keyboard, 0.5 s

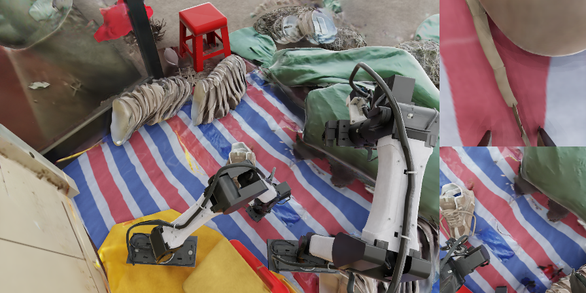R 335 535 363, 4 88 47, 100 -1 -8, 92. L 151 996 284, -4 100 -2, 75 4 66, 36. Camera 1011, 0 85 53, 100 0 0

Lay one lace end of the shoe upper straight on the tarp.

L> a8 f3 s3 j1 x36
